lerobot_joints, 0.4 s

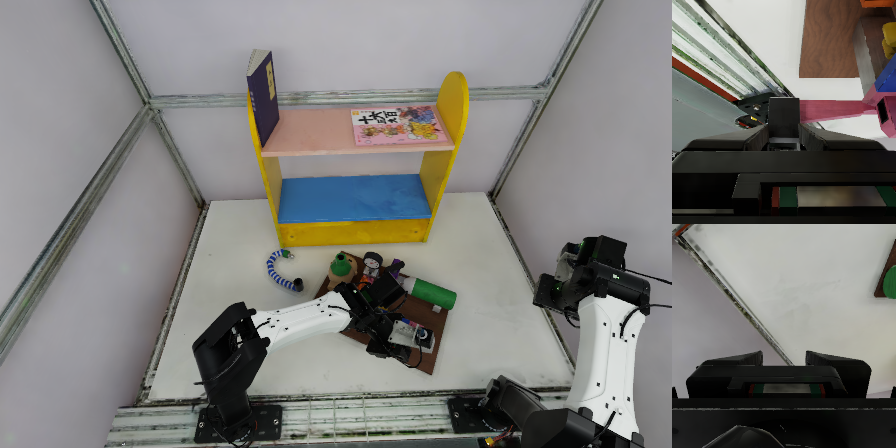R joints -31 61 69 -73 1 -3, 189 -425 220, 35 -24 -91, 49 87 -4, 42. L joints -60 101 72 -35 36 49, 115 -96 123, -31 -60 -74, 89 -46 0, 21. Camera -118 62 877, 65 -1 -76, -3 -100 -2
{"right_j1.pos": -31.0, "right_j2.pos": 60.9, "right_j3.pos": 68.6, "right_j4.pos": -73.0, "right_j5.pos": 1.1, "right_j6.pos": -3.5, "right_grip.pos": 45, "left_j1.pos": -60.1, "left_j2.pos": 100.9, "left_j3.pos": 71.9, "left_j4.pos": -34.8, "left_j5.pos": 35.7, "left_j6.pos": 48.6, "left_grip.pos": 23}

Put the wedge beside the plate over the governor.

{"right_j1.pos": -31.0, "right_j2.pos": 60.9, "right_j3.pos": 68.6, "right_j4.pos": -73.0, "right_j5.pos": 1.1, "right_j6.pos": -3.5, "right_grip.pos": 46, "left_j1.pos": -59.9, "left_j2.pos": 101.5, "left_j3.pos": 72.5, "left_j4.pos": -34.4, "left_j5.pos": 35.8, "left_j6.pos": 49.1, "left_grip.pos": 11}
